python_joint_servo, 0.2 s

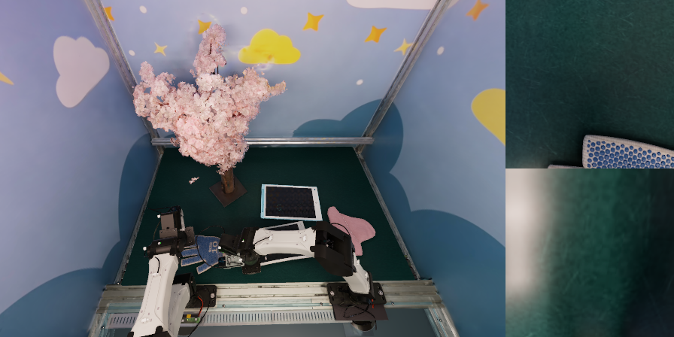R joints 76 122 90 -59 0 -20, 102 79 19, 0 -3 -100, 100 9 -1, 20. L joints 9 44 26 -42 -2 -2, 198 342 80, 50 11 -86, 20 -98 0, 16. Camera -127 86 892, 63 -2 -78, -2 -100 1
right.servo_j([1.322, 2.135, 1.579, -1.033, -0.002, -0.358])
right.gripper.move(0.020)
left.servo_j([0.155, 0.767, 0.462, -0.735, -0.032, -0.037])
left.gripper.move(0.016)

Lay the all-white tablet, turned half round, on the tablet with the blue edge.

right.servo_j([1.317, 2.079, 1.642, -1.136, 0.004, -0.359])
right.gripper.move(0.000)
